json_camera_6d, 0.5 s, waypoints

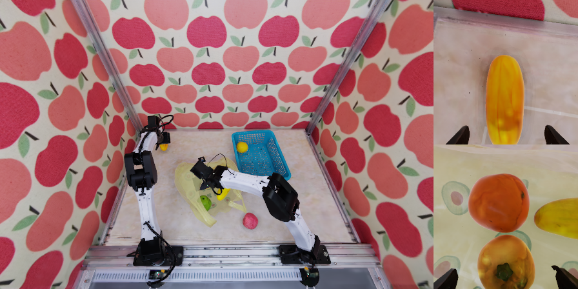R -55 185 912, -19 19 96, 93 -29 24, 93. L -337 -26 1081, -9 10 99, 99 -13 11, 74. Camera 891, -1 -64 -77
{"right": {"position": [-0.055, 0.185, 0.912], "rotation": [-0.323, -0.939, 0.120, 0.927, -0.288, 0.242], "gripper": 0.093}, "left": {"position": [-0.337, -0.026, 1.081], "rotation": [-0.141, -0.986, 0.091, 0.986, -0.131, 0.105], "gripper": 0.074}}

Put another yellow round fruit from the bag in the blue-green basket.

{"right": {"position": [-0.057, 0.206, 0.943], "rotation": [-0.343, -0.929, 0.142, 0.923, -0.306, 0.233], "gripper": 0.094}, "left": {"position": [-0.335, -0.053, 1.030], "rotation": [-0.141, -0.989, 0.050, 0.986, -0.135, 0.102], "gripper": 0.074}}
